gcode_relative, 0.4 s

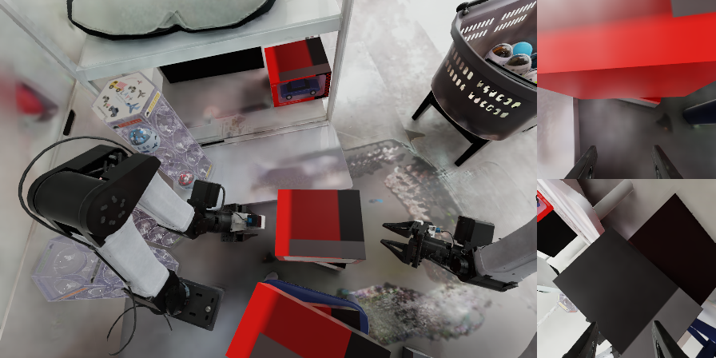R 292 -165 197, 22 88 -41, -70 -14 -70, 50. L 226 202 213, 25 -60 -76, -97 -21 -16, 50. Camera 95 24 916, 36 22 -90, 26 -96 -13

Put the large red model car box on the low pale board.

T1 G91 G1 X20.0 Y44.4 Z-11.9 A-0.4 B-1.8 C-2.9 S50.5
T2 G91 G1 X29.2 Y-34.8 Z-23.4 A0.9 B-2.1 C2.2 S49.8
